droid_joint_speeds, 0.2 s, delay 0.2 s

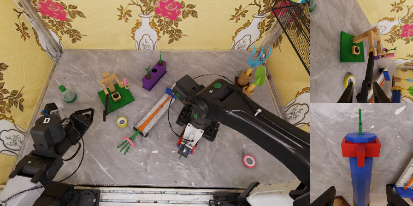R joints 40 91 77 -74 4 -111, 228 -131 153, 9 -3 -100, 48 87 1, 75. L joints -9 42 20 -7 4 -58, 279 251 157, 86 -20 -47, 28 -58 76, 30. Camera 10 -9 726, 49 3 -87, 2 -100 -2

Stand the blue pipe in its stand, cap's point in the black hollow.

[-0.01, 0.04, -0.19, 0.21, -0.04, -0.02, 0.16, 0.02, 0.00, -0.02, 0.02, 0.04, 0.01, 0.67]
